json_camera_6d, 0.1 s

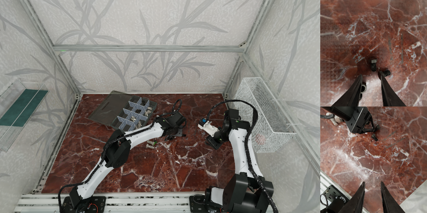R 248 178 805, -26 39 88, 72 -53 45, 31. L 105 152 974, 34 20 92, 93 4 -35, 37. Camera 888, 0 -64 -77
{"right": {"position": [0.248, 0.178, 0.805], "rotation": [-0.644, -0.753, 0.136, 0.718, -0.533, 0.448], "gripper": 0.031}, "left": {"position": [0.105, 0.152, 0.974], "rotation": [0.111, -0.979, 0.169, 0.935, 0.045, -0.352], "gripper": 0.037}}

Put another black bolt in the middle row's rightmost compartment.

{"right": {"position": [0.248, 0.178, 0.805], "rotation": [-0.645, -0.752, 0.136, 0.717, -0.534, 0.448], "gripper": 0.031}, "left": {"position": [0.103, 0.143, 0.970], "rotation": [0.100, -0.983, 0.152, 0.937, 0.041, -0.348], "gripper": 0.038}}
